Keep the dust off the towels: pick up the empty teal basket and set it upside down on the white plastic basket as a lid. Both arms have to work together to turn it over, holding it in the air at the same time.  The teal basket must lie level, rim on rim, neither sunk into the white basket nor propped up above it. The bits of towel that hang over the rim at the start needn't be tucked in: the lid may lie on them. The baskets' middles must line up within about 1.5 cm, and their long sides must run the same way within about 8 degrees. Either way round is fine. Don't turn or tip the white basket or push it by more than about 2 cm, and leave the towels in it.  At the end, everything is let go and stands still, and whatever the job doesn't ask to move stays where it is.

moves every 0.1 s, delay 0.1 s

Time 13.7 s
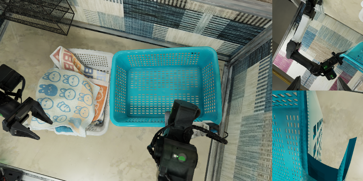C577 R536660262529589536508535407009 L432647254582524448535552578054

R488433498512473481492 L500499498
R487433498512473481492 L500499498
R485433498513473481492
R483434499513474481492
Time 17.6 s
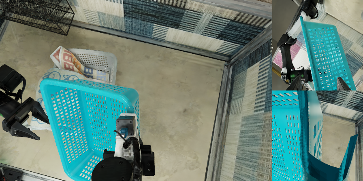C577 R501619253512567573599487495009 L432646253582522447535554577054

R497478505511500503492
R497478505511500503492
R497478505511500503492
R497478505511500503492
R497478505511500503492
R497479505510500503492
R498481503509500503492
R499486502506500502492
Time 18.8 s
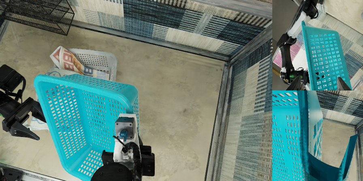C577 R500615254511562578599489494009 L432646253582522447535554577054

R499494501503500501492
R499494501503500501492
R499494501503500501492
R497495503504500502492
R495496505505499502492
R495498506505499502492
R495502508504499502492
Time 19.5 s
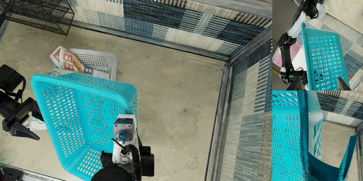C577 R500613254511559580599489495009 L432646253582522447535554577054

R494505510504499502492
R493505510503499502492
R493504510504498502492
R493502510504498502492
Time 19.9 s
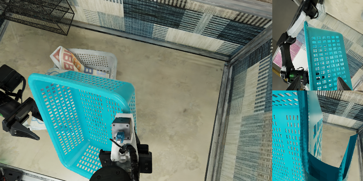C577 R499614256509557581599490496009 L432646253582522447535554577054

R494502509504499502492
R493502509504498502492
R492503509505498503492
R493503508504498503492
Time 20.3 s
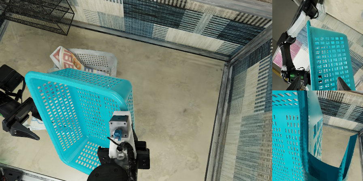C577 R497615258508555583599491496009 L432646253582522447535554577054

R492502509505498503492
R491501510505497503492
R492502509505498503492
R492502509505498503492
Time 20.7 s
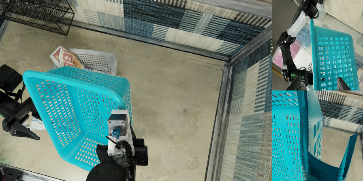C577 R496616259507553585600492497009 L432646253582522447535554577054

R491501509505497503492
R492500509505498502492
R492500509505497503492
R491501509506497503492
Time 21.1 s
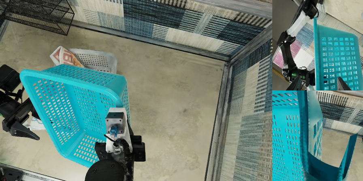C577 R494617261505550586600493499009 L432646253582522447535554577054

R493501508505498502492
R491500507504498502492
R490498507504498502492
R490500506503499502492
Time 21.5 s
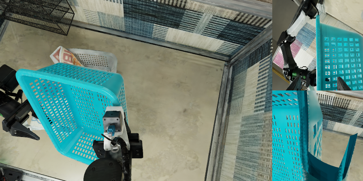C577 R492618263503548588600494500009 L432646253582522447535554577054

R491503506
R492504507
R492505507
R492505508
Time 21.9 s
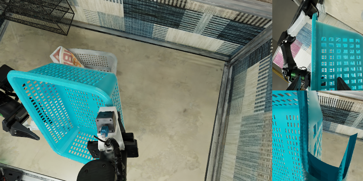C577 R489617263501546589600494502009 L432646253582522447535554577054

R492507509
R492508510
R492510511
R491510512
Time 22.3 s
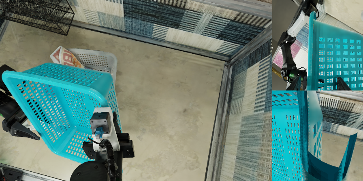C577 R487617263501545589600494502009 L432647253582523447535554577054

R500500500500500500492
R500500500 L500498500
L500497500
L500497500
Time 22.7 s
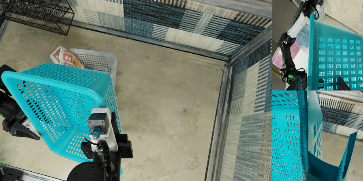C577 R487617263501545589600493502009 L432647253581524447534554577054

R504503501500501501492 L500497500499499498460
R507506501500501502492 L500497500499499498460
R509510502500502503492 L501497500499499498465
R506512502500500505492 L501496501501500498485
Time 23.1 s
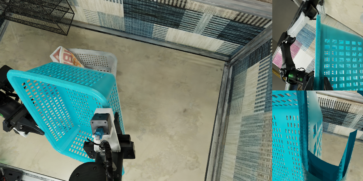C577 R490618263505546589600492499009 L432648253581523447534554576007

R502508502501499505492 L501496501501500498493
R500504502501499504492 L500495501500499499494
R492497504505498501492 L495494505504497498494
R485492507509496499492 L490493508508496496494
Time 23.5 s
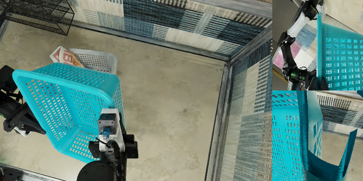C577 R490619263504546589600494499009 L432648253581523447535553577007

R480482510517495498492 L486489514515494494494
R475472512522493496492 L485484519521493493494
R477465511526492495492 L488480522525493491494
R480461509528493494492 L491477524526493491494
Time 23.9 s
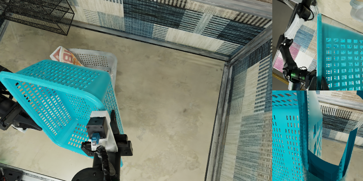C577 R486615264501533594600491502009 L429647256584527454533542585007

R484459507529493493492 L495474525527494490494
R485457505529493493492 L497471526528494490494
R486454503530494493492 L498467526529494490494
R486453500531494493492 L498465525530494490494
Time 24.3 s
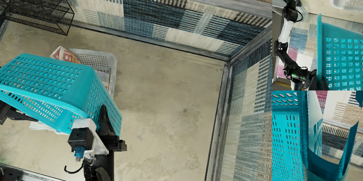C577 R482606266496510599598484505009 L427643263589531465531518593007

R487454497532494493492 L499463525531494490494
R488454495532494493492 L500461524531494490494
R489454492532494492492 L500459523531495490494
R489454489533495492492 L500458523531495490494
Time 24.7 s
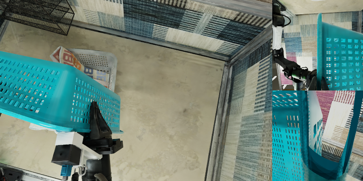C577 R478596267491486599597475506009 L427637270592531478526492596007

R490456485533495492492 L501456521532495490494
R489458483533494492492 L501456519532495490494
R489460480533494492492 L501456517532496490494
R489462479534494492492 L501455517532496490494
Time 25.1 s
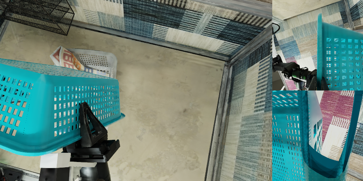C577 R475585264484460590594466502009 L427628276596528490520463591007

R488465478534495492492 L501455517533496490494
R488468476534495491492 L500455515533496489494
R488470473534495491492 L500455512533497489494
R488474470534495491492 L500455510534497489494
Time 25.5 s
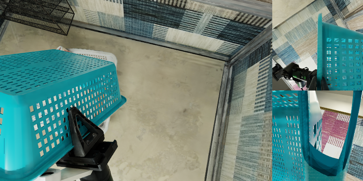C577 R473578260478442578591459496009 L428621281597522499514442581007

R488479470533495491492 L500458508533497490494
R488485471531496491492 L499462507530498490494
R489490475525496493492 L499469504525499492494
R490494477523497493492 L499472503523499492494
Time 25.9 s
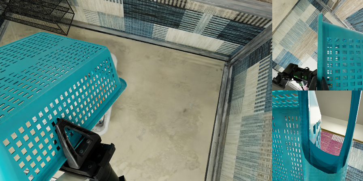C577 R471572254470424557588455485009 L428612285599513506507421561006

R491498479521497494492 L498475502521499493494
R491500481519497494492 L498476502520499493494
R491502483517497494492 L497478502518499494494
R491504484516497494492 L497479501517499494494
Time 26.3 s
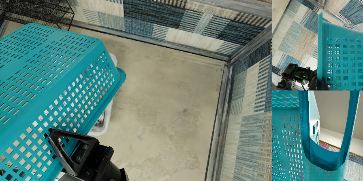C577 R470571251467417546586454479009 L428609286599508508503413550006

R491506484515497494492 L496481501517498494494
R491507486514497494492 L496482500515498494494
R493507489510498495492 L497485499512499496494
R494506492507498497492 L497486499508499497494
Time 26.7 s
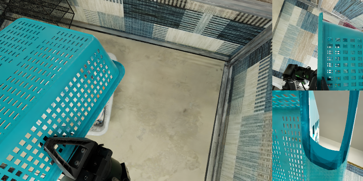C577 R468571248463414535585453474009 L428606287600503509500408539006

R495506495504498497492 L497488499505499497494
R495506496503498498492 L497490499504499498494
R495506497502498498492 L497491499503499498494
R495507498501498498492 L497491499503499498494
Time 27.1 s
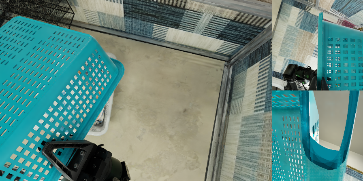C577 R468571247462413531584453473009 L428605287600502509499406535006

R495507498501498498492 L497491499502499498494
R495507499501498498492 L497492499502499498494
R495507499501498498492 L498492499502499498494
R495507499501498498492 L497492499502499498494
R495507499501498498492 L497492500502499498494
R496507499501498498492 L497492500502499498494
R496506500 L497492500
R496505501 L497492500
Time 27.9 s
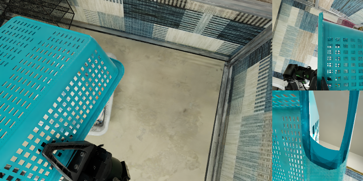C577 R468571246462412530584454472009 L428605287600502508499406533006

R497504501 L497492500
R497505502 L498493499
R497505503498498499492 L499494499
R497505504498498499492 L499495499
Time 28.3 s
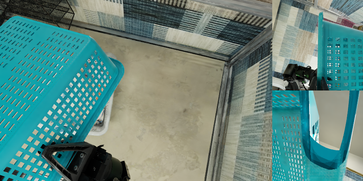C577 R468571245462412529584454471009 L428604287600501508498405532006

R497505504497498499492 L499495500
R496505504497498499492 L498495500
R496505504497498499492 L498495500
R496506504497498498492 L499495500
R496506504497498498492 L499495499
R496505504497498498492 L499495500
R496505504497498499492 L498495500
R496505504497498499540 L498495500
R497505504497498499540 L499496500
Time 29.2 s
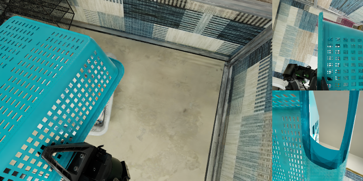C577 R468571244461412528584454471014 L428604287600501507498406533006

R497506508496499498529 L499495500
R496510518492501498500 L498491501505497499494
R496511522489501498500 L498488501508497498494
R496511525488502498500 L498487501509497498494
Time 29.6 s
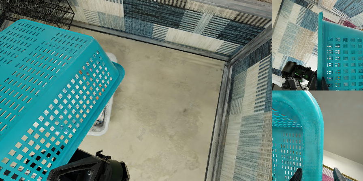C577 R468569239461410519585457470049 L428607286600503506500409541006

R496511525488502498500 L498486501509497498494
R496511525489502498500 L498486501510497498494
R497519523484501498500 L498486501510497498494
R497526521479501498500 L498485501510497498494
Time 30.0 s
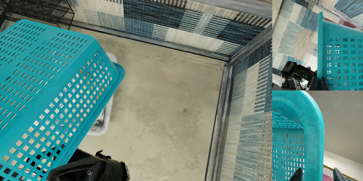C577 R468569239461410519585457471049 L428607286600503506500409541006

R502539517472499498500 L498486501510497498494
R505548516467497498500 L498485501510497498494
R504543524469498499500 L498485501510497498494
R510545529467498500500 L498485502511497498494
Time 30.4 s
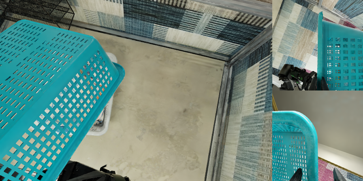C577 R469576231458413527586453481049 L428607286600503506500409542006

R516550533465498500500 L498485502511497498494
R517551535465498500500 L498485502511497498494
R510553538465497500500 L498486503512497497494
R500559545463495500500 L497486504513496497494
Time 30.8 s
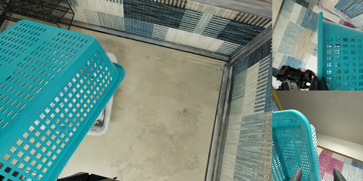C577 R474582230458417537587452491049 L428607286600503506500409542006

R496557548466496498500 L498486504513496497494
R497547544472499498500 L498484503514497497494
R496548542473500497500 L497483504515496497494
R494557543471501496500 L497484505517496496494
